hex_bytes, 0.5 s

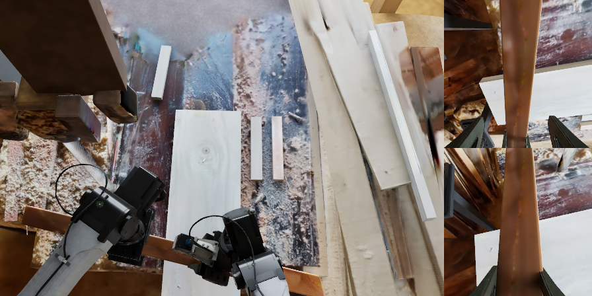R -60 940 122, -69 71 11, 23 7 97, 42. L -177 877 151, 2 100 -1, 20 1 98, 69. Camera 1076, 0 92 38, 100 0 0

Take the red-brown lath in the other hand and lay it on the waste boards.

5ED7A852382D7287F7FFF7F580A79D80080080040F
